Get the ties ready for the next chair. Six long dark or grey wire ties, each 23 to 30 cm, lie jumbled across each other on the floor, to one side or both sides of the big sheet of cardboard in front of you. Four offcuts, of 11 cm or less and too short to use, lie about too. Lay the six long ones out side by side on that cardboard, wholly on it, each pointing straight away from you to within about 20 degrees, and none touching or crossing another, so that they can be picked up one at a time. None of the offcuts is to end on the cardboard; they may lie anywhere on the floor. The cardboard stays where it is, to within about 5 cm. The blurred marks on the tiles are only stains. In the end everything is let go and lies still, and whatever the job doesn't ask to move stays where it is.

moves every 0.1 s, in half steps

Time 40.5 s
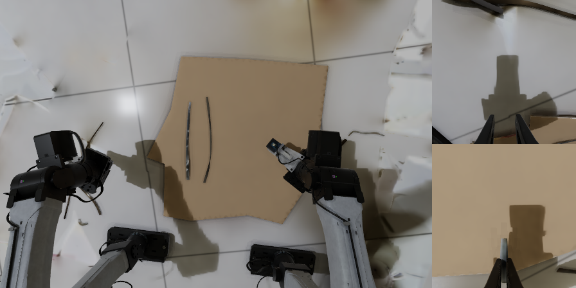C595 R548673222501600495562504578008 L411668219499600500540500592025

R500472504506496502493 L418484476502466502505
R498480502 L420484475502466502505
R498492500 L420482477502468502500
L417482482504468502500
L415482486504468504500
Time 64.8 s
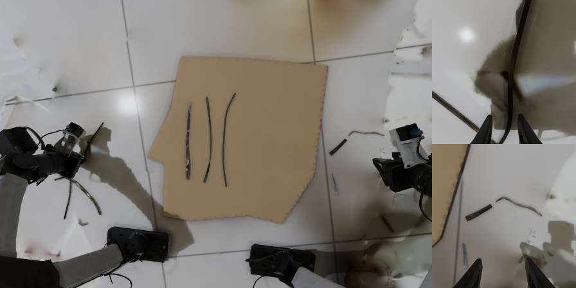C595 R602656229491597521595502531049 L381684225502600502590499456030

L510514495
L508508497
hold
hold
hold
L502502500500500500472
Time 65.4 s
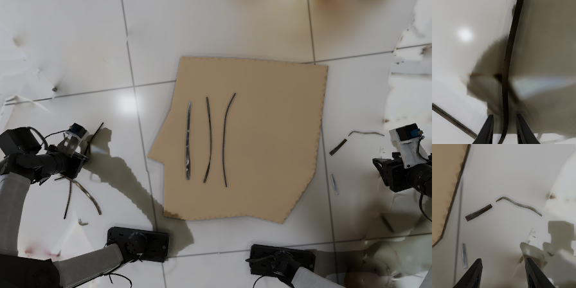C595 R602656229491597521595502531049 L382685224503600501590498456019

L502502500500500498472
L506502496498500498490
L506502494
L506502494
L506502494
L506478494
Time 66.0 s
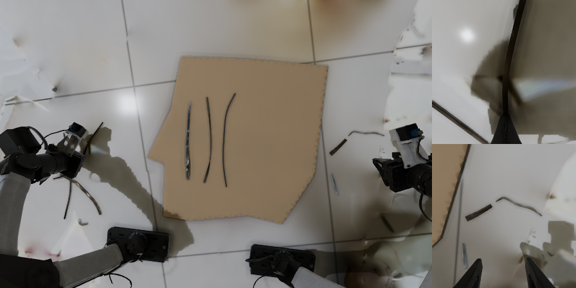C595 R602656229491597521595502531049 L382685225502600502589499455002

L506456496
L508434495
L503412508
L507400518508498503498
L515396517510498505498
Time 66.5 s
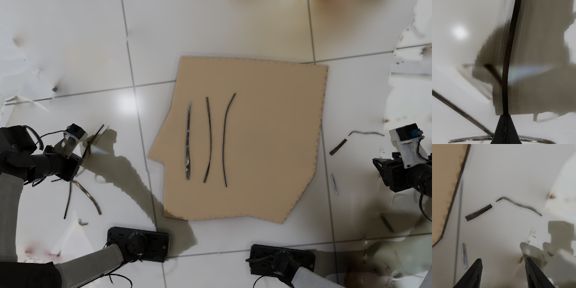C595 R602656229491597521595502531049 L385678223505600496589494454002

L521416515510498505498
L519436511508496505498
L513452511508494503498
L507456514508494505498
L503456516513494507498
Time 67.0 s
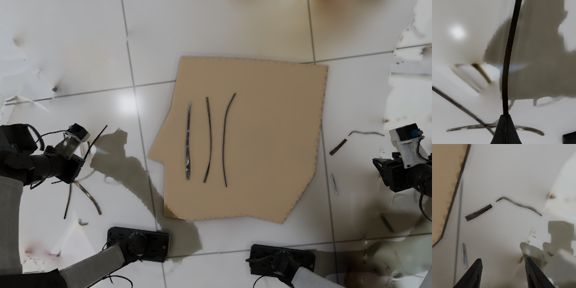C595 R602656229491597521595502531049 L390672223507600494588492453002

L503454520513494507498
L501452520515494507498
L497458518513494507498
L493460519515494507498
L489462519515494507498
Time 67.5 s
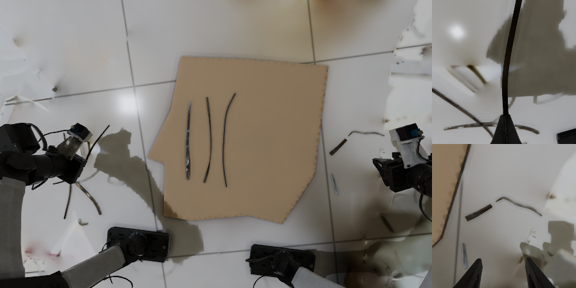C595 R602656229491597521595502531049 L393671223507600494588491454002

L487462521515496507498
L487462519515496507498
L487462521515496507498
L489468519513496507498
L493480513508496505498
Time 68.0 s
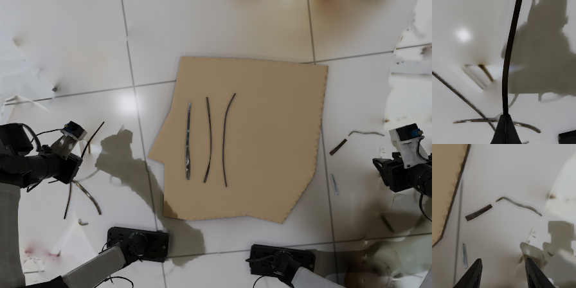C595 R602656229491597521595502531049 L391666225504600500589497455002

L496494504
hold
hold
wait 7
L526502502500496500498
L554504504500490500498
